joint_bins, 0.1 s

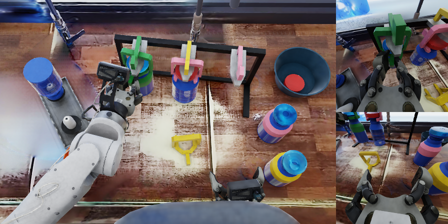R joints -116 -59 62 -133 -83 34 8, 343 -149 83, 98 10 -19, 11 -99 0, 114. L joints 56 -59 -49 -106 57 28 -31, 572 114 151, 93 -24 -29, -26 -97 -1, 10. Camera 166 20 893, 38 0 -92, 0 -100 0

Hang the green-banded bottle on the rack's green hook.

138 132 128 123 128 120 146 244 128 128 128 129 128 128 128 0
